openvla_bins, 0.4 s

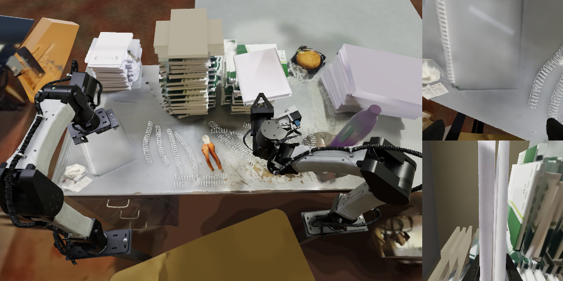R 159 -133 812, 7 -89 45, 15 46 88, 20. L -371 -25 858, -6 34 94, 88 -43 22, 94. Camera 911, -1 -48 -88

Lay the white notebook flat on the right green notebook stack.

117 105 167 123 136 140 14 172 132 159 124 144 154 255
